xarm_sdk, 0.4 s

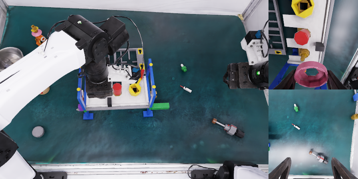R 271 -318 226, 40 0 -92, 0 -100 0, 76. L 264 90 175, 5 -3 -100, -99 -10 -5, 52. Camera -14 21 724, 44 -5 -90, -2 -100 5
right.set_servo_cartesian([271.3, -318.1, 225.5, -180.0, -23.7, 0.0])
right.set_gripper_position(693)
left.set_servo_cartesian([263.5, 89.7, 174.5, -177.4, -1.9, -84.6])
left.set_gripper_position(474)

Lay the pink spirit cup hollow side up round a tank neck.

right.set_servo_cartesian([271.3, -318.3, 225.6, -180.0, -23.7, 0.0])
right.set_gripper_position(697)
left.set_servo_cartesian([279.8, 102.3, 155.1, -179.5, -0.2, -86.9])
left.set_gripper_position(104)
